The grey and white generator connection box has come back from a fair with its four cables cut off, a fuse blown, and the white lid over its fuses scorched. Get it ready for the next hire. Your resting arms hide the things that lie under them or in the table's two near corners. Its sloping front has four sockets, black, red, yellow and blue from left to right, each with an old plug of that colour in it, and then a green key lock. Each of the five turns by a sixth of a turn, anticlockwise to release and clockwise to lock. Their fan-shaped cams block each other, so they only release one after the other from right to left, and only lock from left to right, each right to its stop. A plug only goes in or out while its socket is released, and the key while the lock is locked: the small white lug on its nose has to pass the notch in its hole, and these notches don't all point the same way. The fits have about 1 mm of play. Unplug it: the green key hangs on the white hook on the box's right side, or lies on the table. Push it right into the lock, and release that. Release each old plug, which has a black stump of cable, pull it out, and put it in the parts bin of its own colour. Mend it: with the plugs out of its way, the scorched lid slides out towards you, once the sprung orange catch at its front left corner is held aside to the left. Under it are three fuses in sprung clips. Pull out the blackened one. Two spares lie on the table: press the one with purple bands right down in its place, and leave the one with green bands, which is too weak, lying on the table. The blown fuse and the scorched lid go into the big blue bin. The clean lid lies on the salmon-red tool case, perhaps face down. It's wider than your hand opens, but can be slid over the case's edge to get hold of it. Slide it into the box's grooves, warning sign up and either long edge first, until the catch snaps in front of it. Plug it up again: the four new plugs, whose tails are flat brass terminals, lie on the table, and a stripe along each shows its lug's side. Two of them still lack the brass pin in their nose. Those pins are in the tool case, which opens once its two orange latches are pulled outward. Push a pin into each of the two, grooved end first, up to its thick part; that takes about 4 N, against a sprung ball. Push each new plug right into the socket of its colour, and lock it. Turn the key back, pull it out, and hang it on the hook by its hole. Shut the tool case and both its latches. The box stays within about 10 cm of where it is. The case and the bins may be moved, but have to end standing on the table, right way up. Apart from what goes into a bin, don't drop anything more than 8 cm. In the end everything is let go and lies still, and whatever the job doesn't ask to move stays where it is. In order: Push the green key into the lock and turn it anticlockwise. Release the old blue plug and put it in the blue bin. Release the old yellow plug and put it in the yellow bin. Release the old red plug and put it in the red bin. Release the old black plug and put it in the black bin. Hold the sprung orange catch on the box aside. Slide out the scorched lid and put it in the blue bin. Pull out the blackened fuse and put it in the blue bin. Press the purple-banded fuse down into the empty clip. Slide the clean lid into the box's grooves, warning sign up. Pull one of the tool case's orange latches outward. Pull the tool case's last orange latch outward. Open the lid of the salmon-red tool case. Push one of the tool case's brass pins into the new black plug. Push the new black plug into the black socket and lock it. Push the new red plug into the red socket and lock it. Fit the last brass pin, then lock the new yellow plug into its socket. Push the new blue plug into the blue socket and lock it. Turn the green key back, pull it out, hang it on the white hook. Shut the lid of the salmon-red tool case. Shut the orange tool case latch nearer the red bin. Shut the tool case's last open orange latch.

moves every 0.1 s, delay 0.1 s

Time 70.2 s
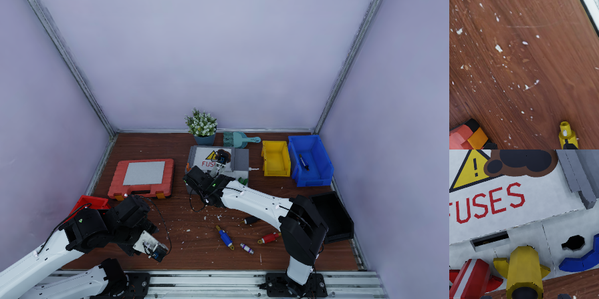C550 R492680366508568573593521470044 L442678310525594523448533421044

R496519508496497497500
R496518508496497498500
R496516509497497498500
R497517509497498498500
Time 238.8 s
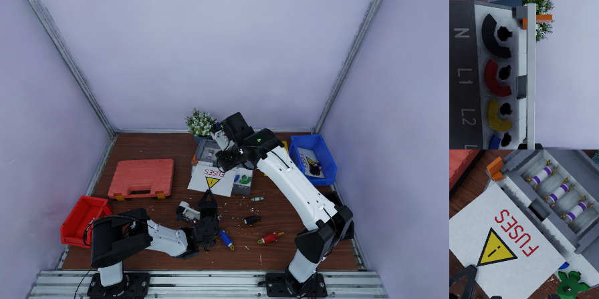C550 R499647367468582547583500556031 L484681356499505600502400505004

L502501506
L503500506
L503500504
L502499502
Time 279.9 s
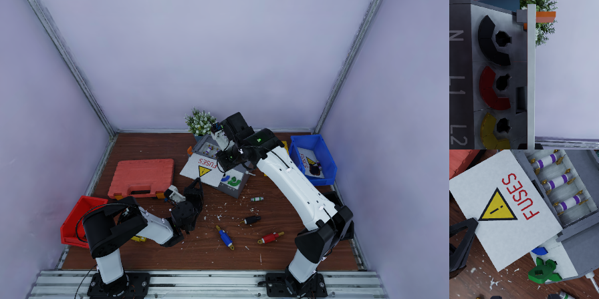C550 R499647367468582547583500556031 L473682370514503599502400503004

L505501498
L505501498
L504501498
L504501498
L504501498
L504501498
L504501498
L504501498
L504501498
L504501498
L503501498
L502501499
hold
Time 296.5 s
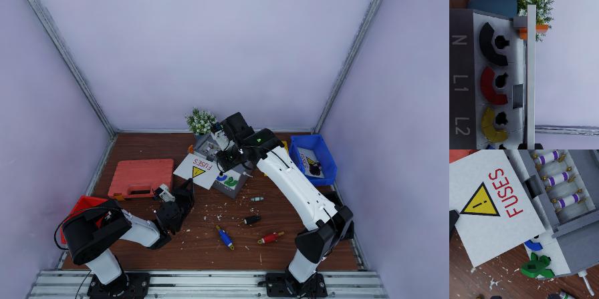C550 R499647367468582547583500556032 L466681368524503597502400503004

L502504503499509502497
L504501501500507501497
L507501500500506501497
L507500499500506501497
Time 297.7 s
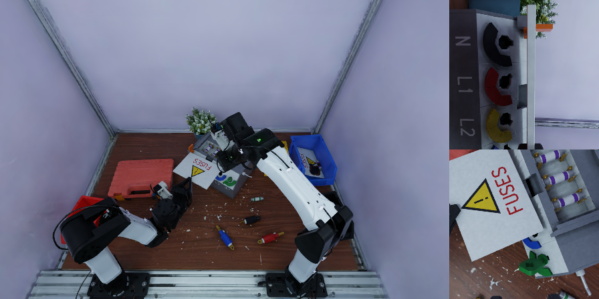C550 R499647367468582547583500556032 L465682370529504596503400504004

L504500498
L504500499
L498500501
L489500504500493500497
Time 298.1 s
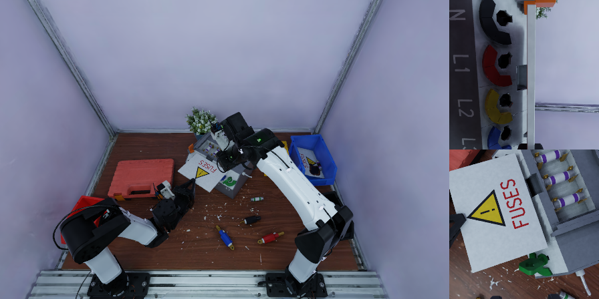C550 R499647367468582547583500556032 L469682368538505592503400504004

L487500505500492500497
L488500505500492500497
L489500504500493500497
L491500503500494500497
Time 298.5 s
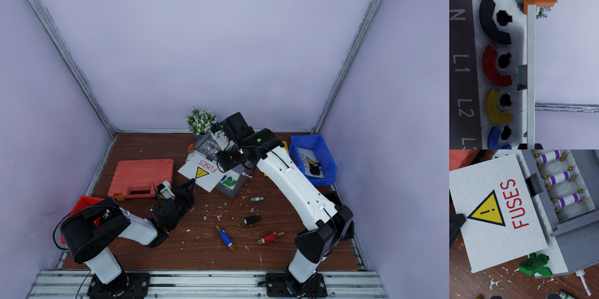C550 R499647367468582547583500556032 L468682369537505593503400504004

L493500502500496500497
L496500501
hold
hold
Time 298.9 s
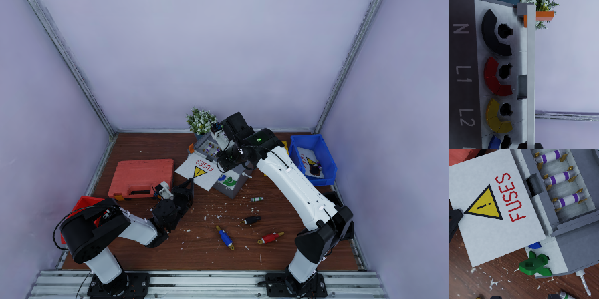C550 R499647367468582547583500556032 L467682369532504594503400504004

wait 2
L500500501
L499500503
L498499504
L497499506500502500497
L498499506
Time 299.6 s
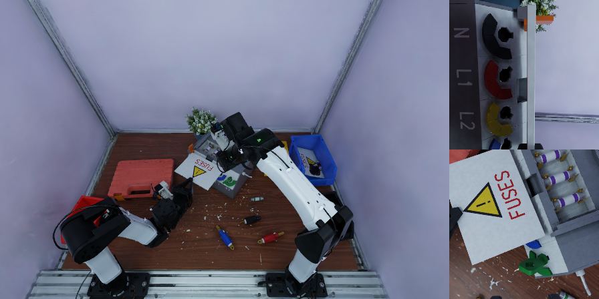C550 R499647367468582547583500556032 L466682370531504595503400504004

L500498506500503500497
L500498505
L499498506
L499498507
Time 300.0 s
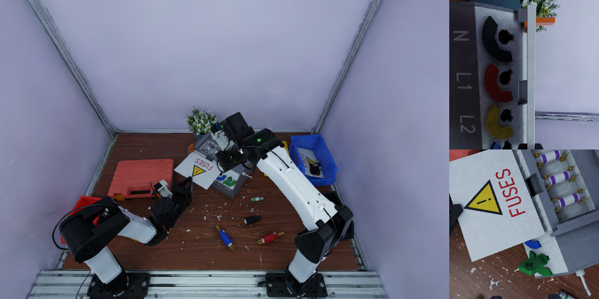C550 R499647367468582547583500556032 L465682371534505594503400504004

L499498507500499500497
L499497507
L499497506
L498498506
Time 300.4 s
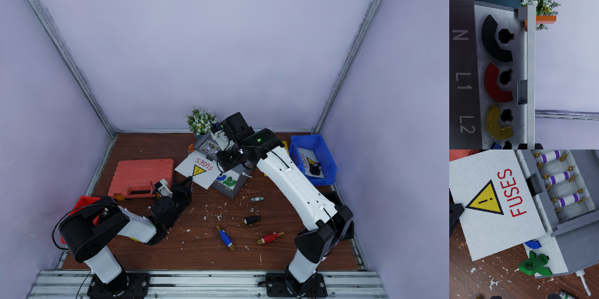C550 R499647367468582547583500556032 L466682371535505594503400504004

L498497505
L498497505
L497498505
L497498504
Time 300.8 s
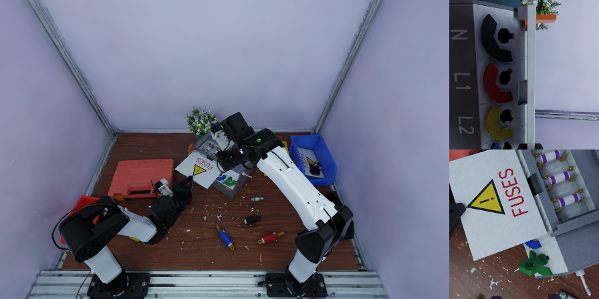C550 R499647367468582547583500556032 L466682372534505594504400504004

L497498503
L499499502
L499499501
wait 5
L500499502
L501499503
L502499504
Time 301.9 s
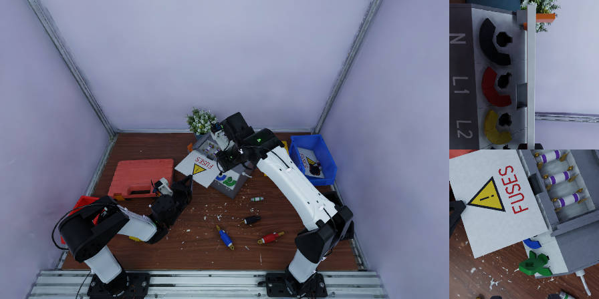C550 R499647367468582547583500556032 L466681373534505594503400504004

L502501504
L502503504
L502504503
L501505502
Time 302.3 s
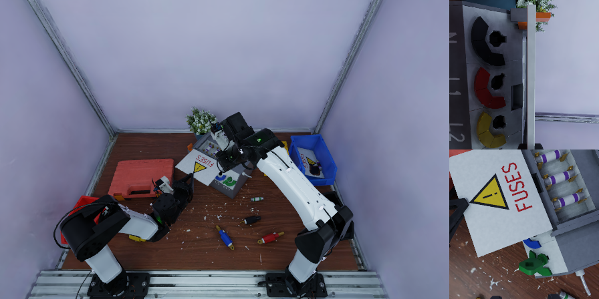C550 R499647367468582547583500556032 L467680374534504594502400503004

L500507501
L500509501
L500509501
L500509502
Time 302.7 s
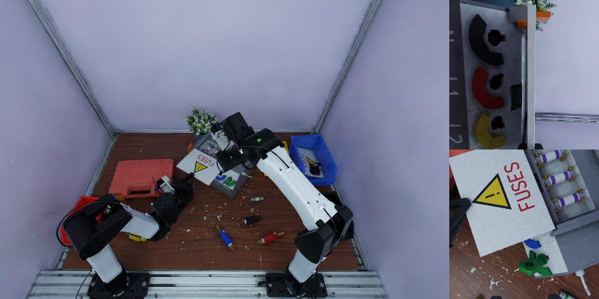C550 R499647367468582547583500556032 L467681375534503594502400503004

L500509503499500501497
L501508503
L501508503
L501507502
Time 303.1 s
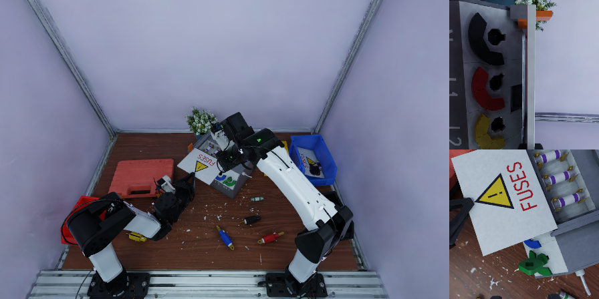C550 R499647367468582547583500556032 L468681375534502594501400502004

L500500500500500500497
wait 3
L499500499
L498501497
L497502497
L497504498499499501497
L496507498498499502497
L495509498498499503497
L494511498497498504497
L493513499496498504497
L492514499496498505497
L492516499495497506497
L492517499495497506497
L492516499495497505497
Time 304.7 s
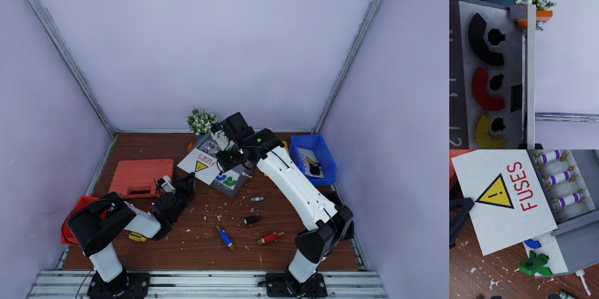C550 R499647367468582547583500556032 L468681375534502594502400502004

L492516499495497505497
L492516499495497505497
L492516499495497505497
L492516499495497505497
L492516499495497504497
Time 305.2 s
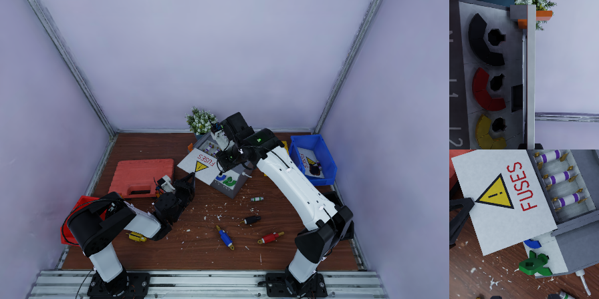C550 R499647367468582547583500556032 L468681375534503594503400502004

L492515499495497504497
L492512499496497503497
L492512499497498503497
L494511499497498502497
L495510500497498502497
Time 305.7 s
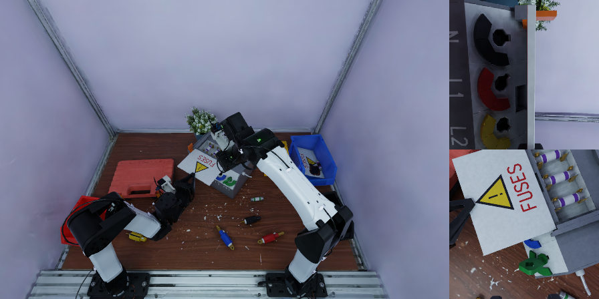C550 R499647367468582547583500556032 L468682375534504594503400503004

L497509501498499502497
L498508502
L499508503
L500508504
L501507506499499501497
L502507507
L503507508
L503507509
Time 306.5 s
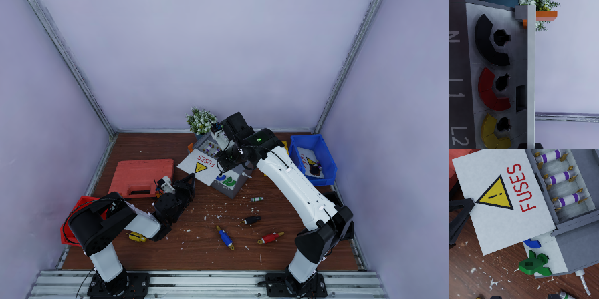C550 R499647367468582547583500556032 L467682376534503594503400503004

L505506510500500501497
L506506511
L507505511500500500497
L508504511
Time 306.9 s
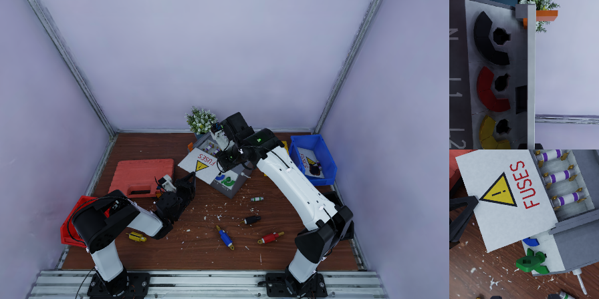C550 R499647367468582547583500556032 L468683377533503594503400502004

L509504511501501500497
L510503511
L508503509
L507502506
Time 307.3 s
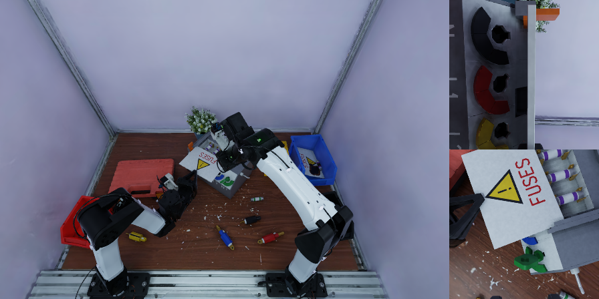C550 R499647367468582547583500556032 L469683380533502595502400501004

L506502504
L506502504
L506502504
L506502504
L506502504
L500500500500500500497
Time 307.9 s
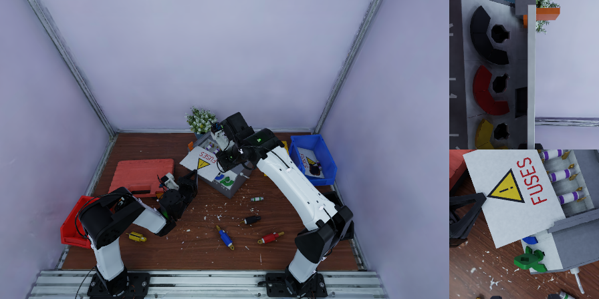C550 R499647367468582547583500556032 L470683380532502595502400501004

L500500500
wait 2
L500499500500501500497
L500499501500503500497
L499498501501504499497
L500500500500500500497
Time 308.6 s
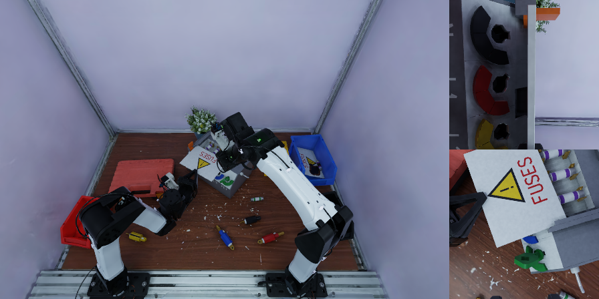C550 R499647367468582547583500556032 L469683381533501594502400501004

L500500500
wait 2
L500499500501502500497
L500497500501504499497
L501495500502506499497
